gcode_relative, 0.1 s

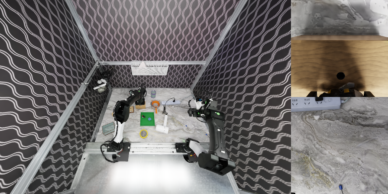R 241 -351 228, 57 0 -82, 0 -100 0, 93. L 423 127 71, 21 1 -98, 3 -100 0, 50. Camera -126 58 887, 63 1 -78, 1 -100 -1

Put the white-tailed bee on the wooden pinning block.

T1 G91 G1 X0.0 Y0.0 Z0.0 A0.0 B0.0 C0.0 S93.2
T2 G91 G1 X-1.9 Y-0.2 Z2.5 A0.0 B0.0 C-0.5 S59.4
